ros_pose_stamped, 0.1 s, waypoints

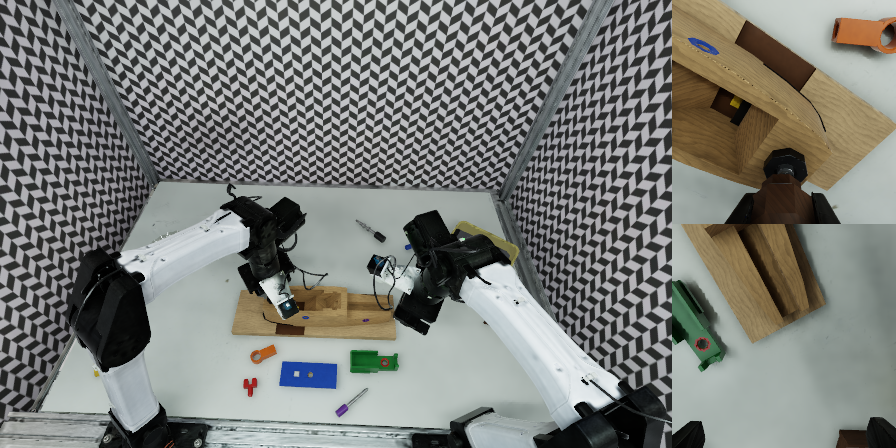R 238 -201 176, 24 10 -97, 88 -44 17, 91. L 285 101 118, 1 0 -100, -56 83 -1, 31. Camera -110 -51 817, 65 2 -76, 4 -100 1
right_pose: {position: {x: 0.2375, y: -0.2008, z: 0.1763}, orientation: {x: 0.839, y: 0.529, z: 0.127, w: 0.023}}
right_gripper: {position: 0.0912}
left_pose: {position: {x: 0.2848, y: 0.1014, z: 0.1185}, orientation: {x: -0.292, y: 0.956, z: -0.002, w: 0.007}}
left_gripper: {position: 0.0307}

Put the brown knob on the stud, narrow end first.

right_pose: {position: {x: 0.2368, y: -0.2010, z: 0.1760}, orientation: {x: 0.837, y: 0.531, z: 0.129, w: 0.022}}
right_gripper: {position: 0.0916}
left_pose: {position: {x: 0.2801, y: 0.1022, z: 0.1148}, orientation: {x: -0.267, y: 0.964, z: 0.003, w: -0.003}}
left_gripper: {position: 0.0000}
